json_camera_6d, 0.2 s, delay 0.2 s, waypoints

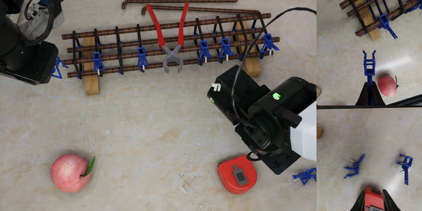R 210 70 650, 33 19 92, 61 71 -37, 29. L -207 -55 635, 11 29 95, 94 29 -19, 7. Camera 710, -1 -47 -88
{"right": {"position": [0.210, 0.070, 0.650], "rotation": [0.722, -0.682, -0.120, 0.606, 0.706, -0.365], "gripper": 0.029}, "left": {"position": [-0.207, -0.055, 0.635], "rotation": [0.335, -0.912, 0.236, 0.936, 0.294, -0.193], "gripper": 0.007}}

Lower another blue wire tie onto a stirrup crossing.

{"right": {"position": [0.235, 0.102, 0.638], "rotation": [0.799, -0.556, -0.227, 0.430, 0.794, -0.430], "gripper": 0.030}, "left": {"position": [-0.199, -0.075, 0.646], "rotation": [0.128, -0.958, 0.258, 0.991, 0.112, -0.077], "gripper": 0.000}}
